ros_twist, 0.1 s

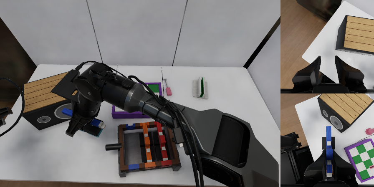R 245 165 196, 13 39 -91, 94 -35 -2, 16. L 222 451 181, 39 25 -89, 55 -84 1, 43. Camera 3 -16 637, 61 1 -79, 1 -100 0

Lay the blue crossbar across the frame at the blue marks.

right_twist: {linear: {x: -0.021, y: -0.065, z: 0.023}, angular: {x: -0.05, y: 0.11, z: -0.67}}
right_gripper: {position: 0.000}
left_twist: {linear: {x: 0.000, y: 0.000, z: 0.000}, angular: {x: 0.00, y: 0.00, z: 0.00}}
left_gripper: {position: 0.044}
